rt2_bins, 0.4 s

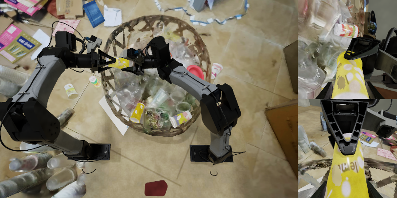R 399 124 380, 3 98 -21, 99 0 15, 50. L 394 171 399, 16 -91 -37, -4 -38 92, 49. Camera 82 2 964, 25 1 -97, 1 -100 -1

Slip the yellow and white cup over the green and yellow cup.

0 128 128 128 128 128 128 123 128 128 129 126 128 128 139
